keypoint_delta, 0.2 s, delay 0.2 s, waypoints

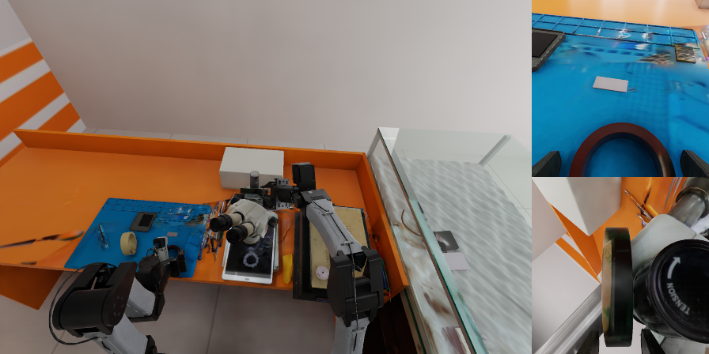R 12 659 538, -72 51 47, -1 67 -74, 32. L -324 849 396, -8 46 88, 99 -2 10, 91. Camera 875, 2 73 68, 100 -3 0

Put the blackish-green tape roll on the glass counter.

R495502503499500498499495506 L501503500507502499498503499
